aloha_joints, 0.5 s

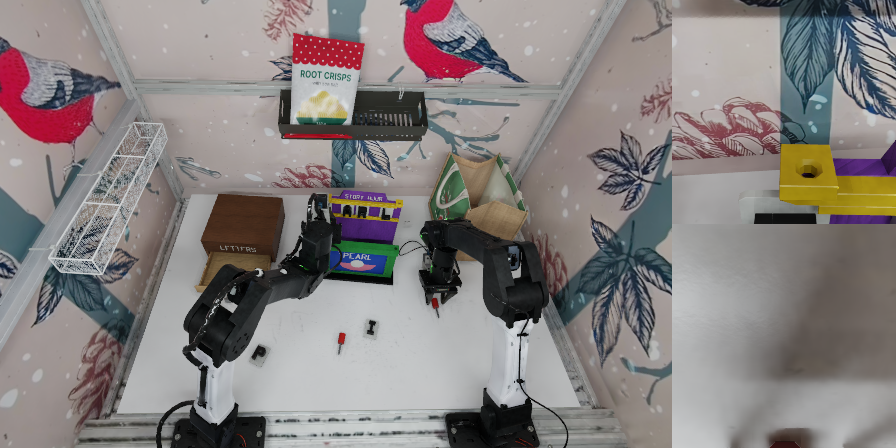R joints 10 124 88 -72 -2 7, 323 -242 17, -31 -2 -95, 5 -100 0, 38. L joints -34 111 63 41 -27 -5, 500 72 200, 99 -9 -13, -9 -100 2, 23. Camera -128 72 919, 63 -3 -78, -2 -100 2
[-0.593, 1.938, 1.096, 0.711, -0.473, -0.080, 0.25, 0.182, 2.159, 1.537, -1.250, -0.030, 0.127, 0.41]

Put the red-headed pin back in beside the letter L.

[-0.608, 1.947, 1.108, 0.706, -0.486, -0.082, 0.22, 0.182, 2.159, 1.537, -1.250, -0.030, 0.127, 0.00]
